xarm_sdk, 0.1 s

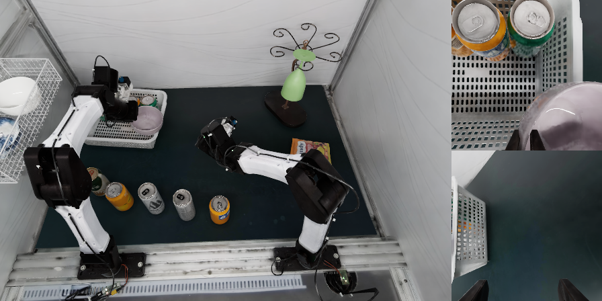R 380 3 123, 70 35 -62, -21 -73 -65, 57. L 468 266 170, 45 -13 -88, -11 -99 9, 6. Camera -151 -40 892, 54 -2 -84, -4 -100 0
right.set_servo_cartesian([379.6, 3.3, 122.9, -133.7, -26.3, -40.8])
right.set_gripper_position(544)
left.set_servo_cartesian([467.9, 266.0, 170.1, 174.4, -27.4, -3.8])
left.set_gripper_position(61)

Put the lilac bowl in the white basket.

right.set_servo_cartesian([376.7, 32.4, 123.4, -133.4, -21.4, -43.4])
right.set_gripper_position(536)
left.set_servo_cartesian([488.0, 287.8, 173.8, 173.5, -30.5, -4.3])
left.set_gripper_position(0)
